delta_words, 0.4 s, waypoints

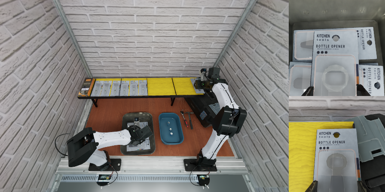R 429 655 643, -3 74 67, 100 1 4, 52. L -44 823 322, -1 84 55, 100 1 0, 50. Camera 886, 1 78 63, 100 -1 0

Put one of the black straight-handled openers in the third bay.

R left 1 down 5 near 4 tipnear 1 tipleft 1 close 4 L left 3 down 8 away 6 tipaway 2 ccw 2 tipleft 1 close 2
